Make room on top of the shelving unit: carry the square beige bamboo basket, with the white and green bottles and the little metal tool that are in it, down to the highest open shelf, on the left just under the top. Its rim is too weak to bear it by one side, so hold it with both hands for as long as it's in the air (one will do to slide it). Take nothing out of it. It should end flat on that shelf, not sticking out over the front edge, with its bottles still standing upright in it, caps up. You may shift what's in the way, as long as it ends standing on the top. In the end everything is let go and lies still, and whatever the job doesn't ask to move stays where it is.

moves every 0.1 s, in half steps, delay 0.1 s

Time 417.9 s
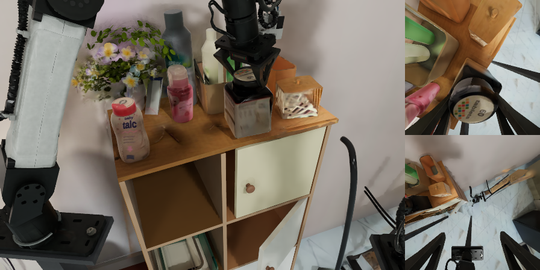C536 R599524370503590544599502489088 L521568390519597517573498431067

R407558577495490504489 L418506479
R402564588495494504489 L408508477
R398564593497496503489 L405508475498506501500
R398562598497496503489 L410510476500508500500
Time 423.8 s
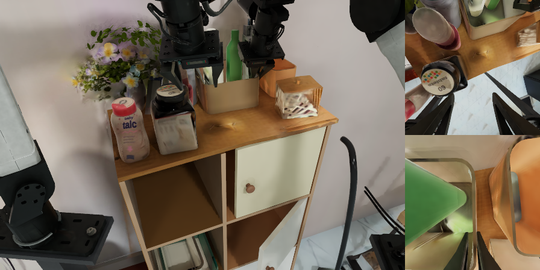C536 R529585427489595528598506517012 L495564377510596528600490500062

R501504497 L518496515515444490489
R499504496 L514494516514450491489
R499504496 L510488515512462493489
R499504496 L506484515512470493489
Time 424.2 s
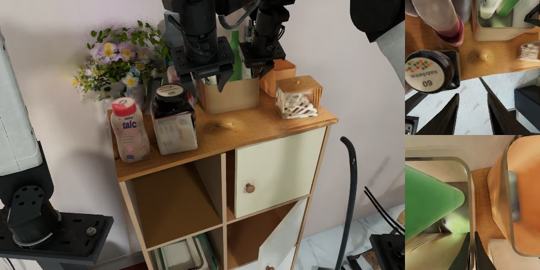C536 R530585427490595528598506516007 L498567376505595532597487522045

R499504496 L501480515511480496489
R497504497 L498478511510488498491
R499504496 L496478512510492498500
R499504496 L495478510508494499500
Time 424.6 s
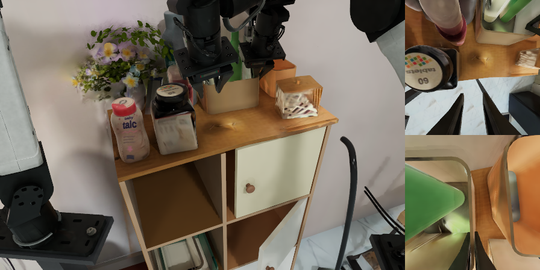C536 R530585427490595528598506516007 L499568377504594534594485530031

R499504496 L497480510508494499500
R497504497 L496480508508496499500
R499504496 L495484504506498500500
R499504496 L494490500
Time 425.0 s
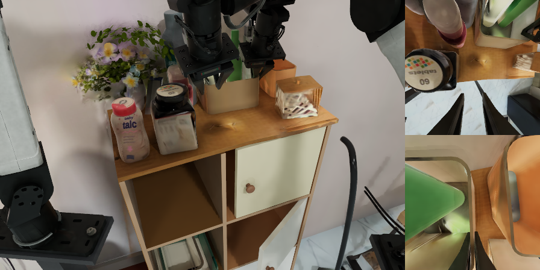C536 R530585427490595528598506516007 L500566378504593536594484532031

R499504496 L496492500
R499504496 L497492499
R499504496 L499492498
R499504496 L499494498
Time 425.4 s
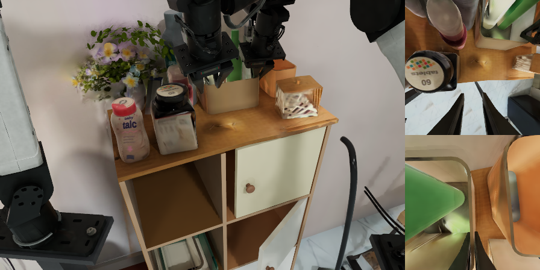C536 R530585427490595528598506516007 L499566378503593538593484532031

R499504496
R497504497
R497504497
R499504496
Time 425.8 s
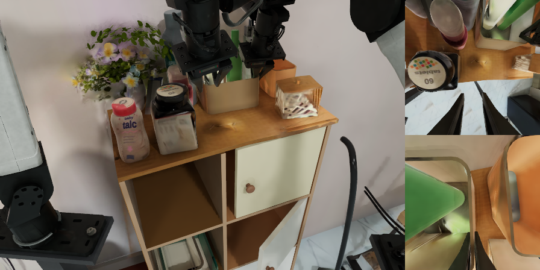C536 R530585427490595528598506516007 L499565378504592538593483532031

R497502499498498501507
R499500503498498501507
R498496505498498501505
R497488510
R497482510
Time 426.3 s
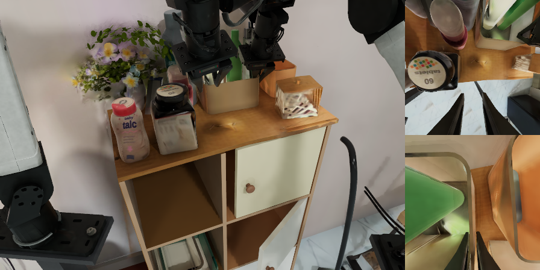C536 R530587427490596527598505516013 L499565378504592538593483532031

R498480507
R497482503501498502495
R498484501501500502495
R496484501501498504495
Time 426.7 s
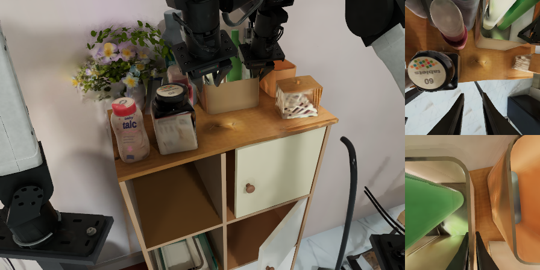C536 R530587428490596527598505516009 L499565378504592538593483532031

R496484501
R497484503
R494484502
R494484502
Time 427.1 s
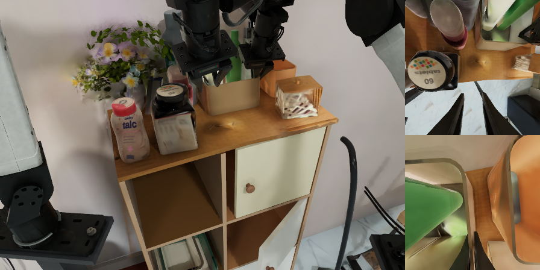C536 R530586428491596527598505517005 L499565378504592538593483532031

R494486502
R495486504503500503506
R493486505
R495486504
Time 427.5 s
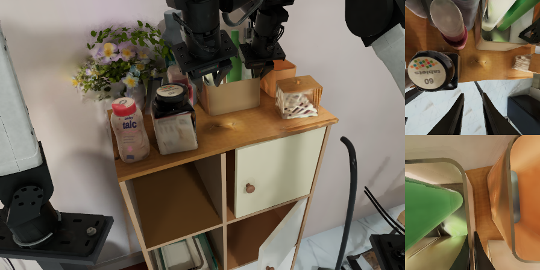C536 R530586427491596526598505517005 L499565378504592538593483532031

R493488505
R493488505
R493488505
R493488505
R496488506
R496488506
R496488506
R495488504
R496490506
R496488506
R496490506
R496490506
R496490506
R496490506
R496490506
R496490506
R498490505
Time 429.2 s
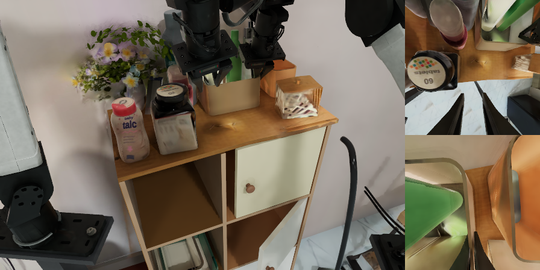C536 R530586427490596525598505517005 L499565378504592538593483532031

R500490506
R500490506
R500490506
R501496502505500496500
R502502499505500492500
R505504496505502492500
R507506491503502490500
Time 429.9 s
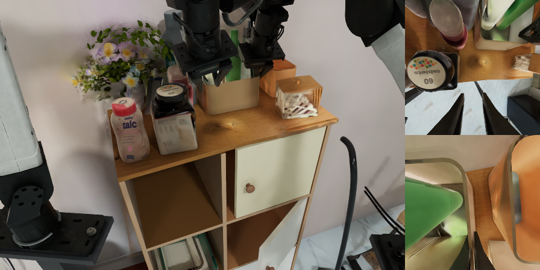C536 R530586428490596527598506517005 L499565378504593538593483532031

R508506482501502491500
R508504476501504491500
R511502466501506491500
R513504461501506491500
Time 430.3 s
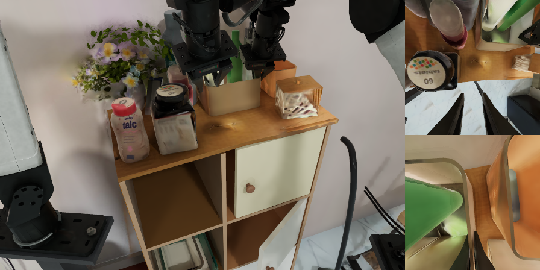C536 R531586426491596527599505516005 L499565378504593538593483532031

R516502456502506493500
R517504453502506493500
R517504453504506494500
R514504456504504494500
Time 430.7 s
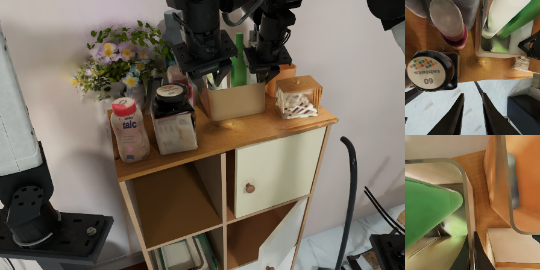C536 R533586419492596526599504513005 L499565378504593538593483532031

R512506457504498494500
R510506458504496494500
R509508456504490494500
R508510452504486492500
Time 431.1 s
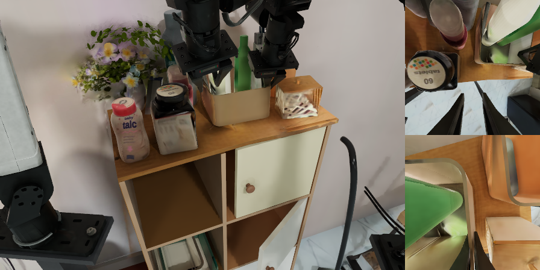C536 R535585412492596527599504513005 L499565378504593538593483532031

R507510455504482492500
R507510455502478493500
R506512459502478493500
R506514464500480496500
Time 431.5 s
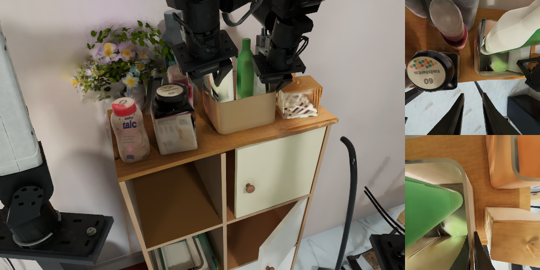C536 R536585405491596528598503520005 L499565378504593538593483532031

R502516471500484496500
R500518477499486496500
R498518484499490496500
R497518486499492496500
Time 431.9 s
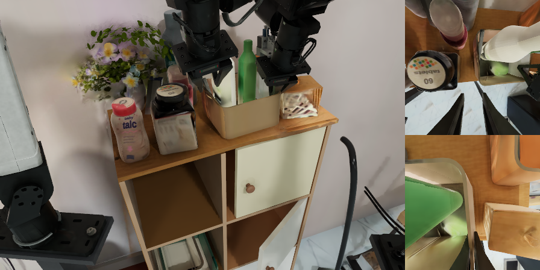C536 R537584402490595528597502525005 L499565378504593538593483532031

R497518486497494497500
R499518485497494497500
R499518485496494495500
R499516485496494495500
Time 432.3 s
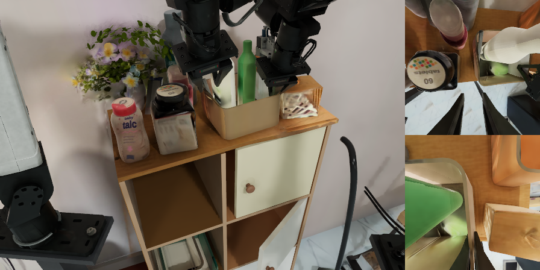C536 R537584402490595529596502526005 L499565378504593538593483532031

R498510490
R502508495
R505508496
R506508498
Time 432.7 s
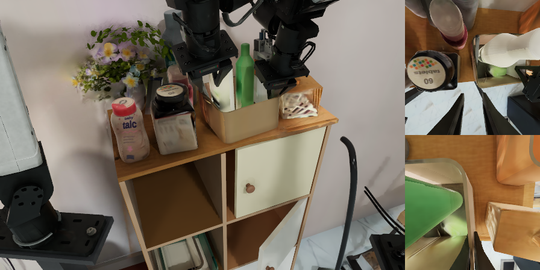C536 R536585400490595528596502529005 L499565378504593538593483532031

R506508498
R504512499 L504508505500496500500
R500518500497498499500 L510518509499492498500
R500516500 L517540517499486496500
R500516500496498501500 L522558526498482494500
R499514498495500504500 L520570531499484498500
R499514498493500505500 L516572532498486501500
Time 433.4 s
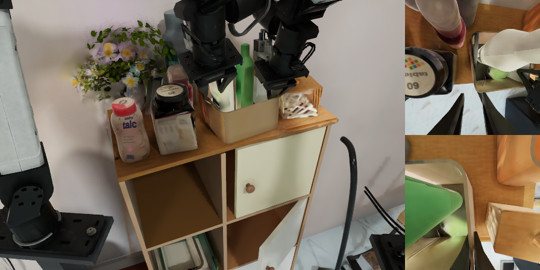C536 R536586401489595528595502530005 L501571379502593537592483536031

R502514499495500504500 L508562533498490507500
R502512499495500504500 L502554533498492511500
R500512500 L496542529498494511500
R501510502 L498528529500496511500
